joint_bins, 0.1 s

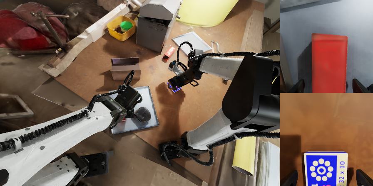R joints -17 104 62 -38 -9 -38, 343 -298 22, 22 10 -97, 37 -93 -1, 82. L joints -47 88 43 -31 -13 -38, 221 33 25, 33 -4 -94, -14 -99 -1, 72. Camera 56 3 552, 42 -13 -90, -15 -99 7

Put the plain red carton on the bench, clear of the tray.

128 128 128 128 128 128 224 128 128 128 128 128 128 192
